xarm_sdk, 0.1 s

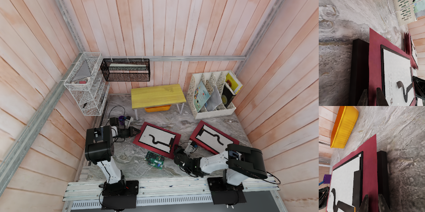R 219 -38 56, 86 23 -46, -27 -57 -78, 13. L 337 218 56, 31 -82 -48, -24 -55 80, 12. Camera -104 103 896, 62 -4 -78, -4 -100 2
right.set_servo_cartesian([219.2, -38.1, 56.0, -120.5, -25.2, -61.1])
right.set_gripper_position(121)
left.set_servo_cartesian([336.7, 217.9, 55.6, 121.1, -21.8, 7.9])
left.set_gripper_position(109)

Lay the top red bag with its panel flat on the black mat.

right.set_servo_cartesian([220.0, -36.0, 45.5, -120.3, -24.7, -61.1])
right.set_gripper_position(89)
left.set_servo_cartesian([338.9, 218.8, 45.4, 121.4, -22.7, 7.2])
left.set_gripper_position(92)
